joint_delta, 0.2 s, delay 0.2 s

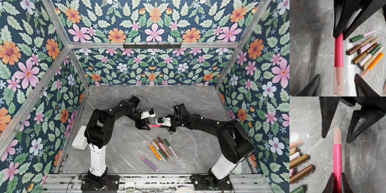R joints 26 99 53 -10 -34 -59, 314 -46 81, 16 71 -69, 97 1 24, 14. L joints -23 115 78 -43 46 55, 318 40 76, -18 -70 -69, -96 -2 27, 56. Camera -113 57 903, 64 1 -77, 0 -100 -1

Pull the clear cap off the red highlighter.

R500500504497500504486 L500500500499500500444
